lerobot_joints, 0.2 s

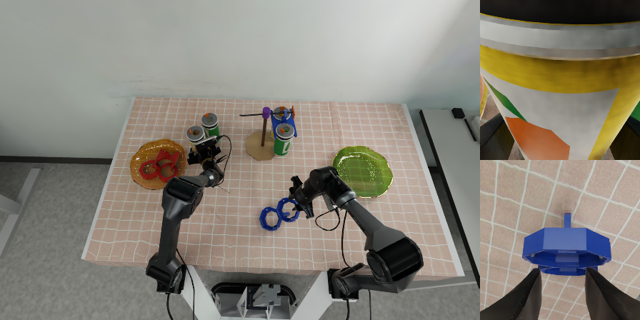R joints 28 86 -62 13 65 93, 236 -127 143, -1 23 -97, -95 -31 -7, 33. L joints -20 127 -67 -65 -46 29, 519 250 46, 82 38 -43, 43 -90 4, 67. Camera -91 41 1034, 49 3 -87, 3 -100 -1
{"right_j1.pos": 27.8, "right_j2.pos": 86.2, "right_j3.pos": -61.7, "right_j4.pos": 13.1, "right_j5.pos": 64.6, "right_j6.pos": 93.1, "right_grip.pos": 32, "left_j1.pos": -20.0, "left_j2.pos": 126.9, "left_j3.pos": -66.7, "left_j4.pos": -65.2, "left_j5.pos": -46.1, "left_j6.pos": 28.8, "left_grip.pos": 66}

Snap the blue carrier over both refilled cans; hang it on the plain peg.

{"right_j1.pos": 27.8, "right_j2.pos": 86.2, "right_j3.pos": -61.7, "right_j4.pos": 13.1, "right_j5.pos": 64.5, "right_j6.pos": 93.2, "right_grip.pos": 33, "left_j1.pos": -20.4, "left_j2.pos": 127.6, "left_j3.pos": -66.6, "left_j4.pos": -64.6, "left_j5.pos": -46.7, "left_j6.pos": 29.5, "left_grip.pos": 26}
